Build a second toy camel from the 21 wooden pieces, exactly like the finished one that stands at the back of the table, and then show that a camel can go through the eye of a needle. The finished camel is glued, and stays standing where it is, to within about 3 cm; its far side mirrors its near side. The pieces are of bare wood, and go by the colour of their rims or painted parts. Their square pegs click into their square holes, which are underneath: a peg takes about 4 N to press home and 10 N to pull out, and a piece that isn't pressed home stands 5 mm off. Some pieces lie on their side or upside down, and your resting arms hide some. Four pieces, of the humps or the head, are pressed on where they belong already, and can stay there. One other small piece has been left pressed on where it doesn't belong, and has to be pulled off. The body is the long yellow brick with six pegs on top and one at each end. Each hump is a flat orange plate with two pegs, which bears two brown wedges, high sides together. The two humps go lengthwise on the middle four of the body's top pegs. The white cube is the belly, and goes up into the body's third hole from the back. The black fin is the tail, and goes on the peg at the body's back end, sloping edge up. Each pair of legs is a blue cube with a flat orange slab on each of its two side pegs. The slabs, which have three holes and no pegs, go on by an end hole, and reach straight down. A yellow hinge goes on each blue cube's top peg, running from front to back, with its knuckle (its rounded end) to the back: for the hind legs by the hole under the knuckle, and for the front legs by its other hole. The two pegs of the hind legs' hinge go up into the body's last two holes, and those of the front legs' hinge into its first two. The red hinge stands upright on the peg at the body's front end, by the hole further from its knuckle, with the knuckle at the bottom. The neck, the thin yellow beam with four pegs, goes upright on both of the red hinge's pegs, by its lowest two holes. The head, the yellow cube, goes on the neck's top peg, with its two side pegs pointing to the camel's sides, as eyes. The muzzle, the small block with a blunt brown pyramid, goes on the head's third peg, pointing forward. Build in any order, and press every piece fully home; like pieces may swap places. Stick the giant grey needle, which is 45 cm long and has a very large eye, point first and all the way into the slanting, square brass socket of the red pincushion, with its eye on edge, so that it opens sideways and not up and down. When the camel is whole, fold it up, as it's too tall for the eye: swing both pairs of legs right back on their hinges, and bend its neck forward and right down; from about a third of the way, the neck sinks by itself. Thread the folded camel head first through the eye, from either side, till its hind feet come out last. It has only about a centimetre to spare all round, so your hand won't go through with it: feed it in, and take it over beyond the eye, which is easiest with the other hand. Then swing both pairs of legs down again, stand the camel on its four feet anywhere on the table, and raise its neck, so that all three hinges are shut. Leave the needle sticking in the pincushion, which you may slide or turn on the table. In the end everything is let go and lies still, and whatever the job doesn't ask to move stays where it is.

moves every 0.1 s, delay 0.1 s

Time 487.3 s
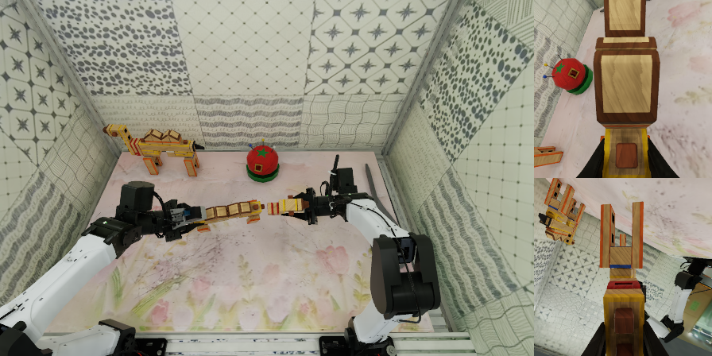C551 R509667363404527511502546411030 L453665354570557543519544412031

R500499503 L501495502
L501495501
L501495501
L501495501
L501495501
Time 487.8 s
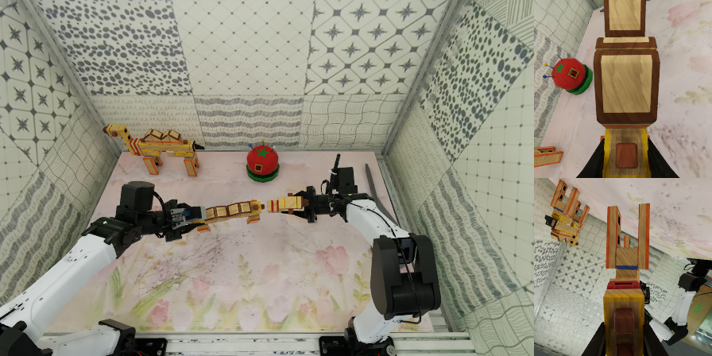C551 R509667364405527513501546411030 L453665354570557543518544412031

L501495501
L501495501
L501496501
L501497501
hold
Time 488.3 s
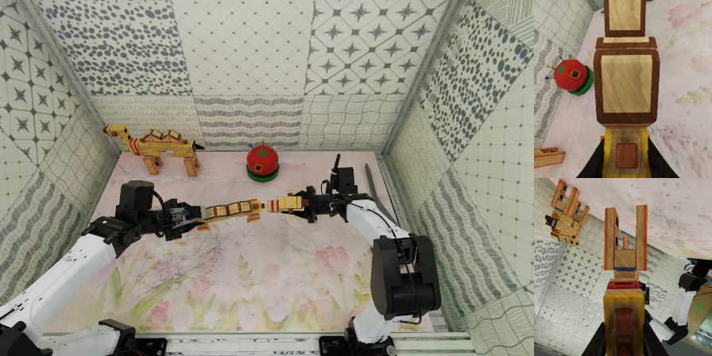C551 R509667364405527513501546411030 L453664354570557544518545412031

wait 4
R497500498500501499490
R494500496499503499490 L500500500
R492499496 L500500500
R492498499
R491498502
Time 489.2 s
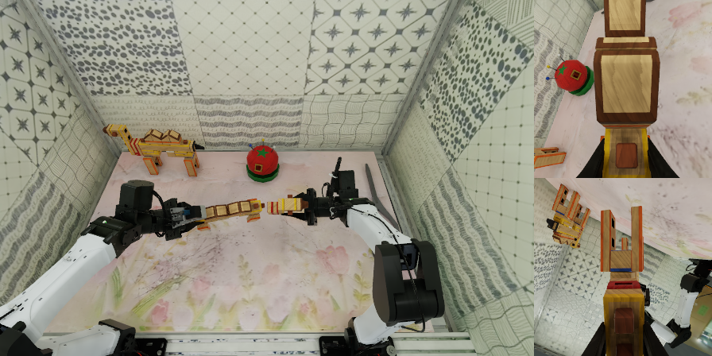C551 R509667362405528516498545411030 L453664354570557544518545413031

R492500502
R493500501 L501499500
R494500500
R495499501 L502499499500501499490
R496500502501499500490 L503498498
